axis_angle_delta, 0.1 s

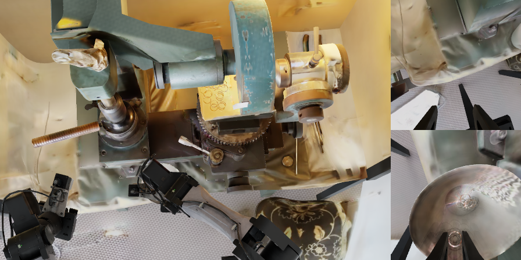R 227 -8 55, 20 12 -97, 97 -13 18, 18. L 187 251 160, 38 -14 -91, -35 -94 0, 45. Camera 35 -55 1367, 26 -3 -97, -10 -99 0

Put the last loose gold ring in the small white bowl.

right position: 2.3 2.0 2.6; rotation: 0.60 -0.80 0.06 8.0; gripper: 1.4
left position: 0.0 0.0 0.0; gripper: 4.5
